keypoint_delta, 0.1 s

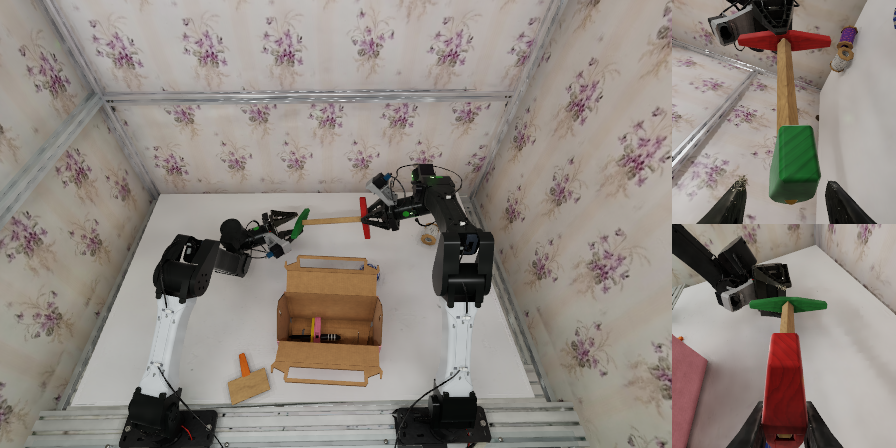R 89 703 621, -90 43 9, 19 21 96, 26. L -111 764 648, 94 -14 32, 22 95 -23, 56. Camera 885, 1 76 65, 100 -1 0

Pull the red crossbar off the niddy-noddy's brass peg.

R500500500505505525495494475 L506501502500502502497495505
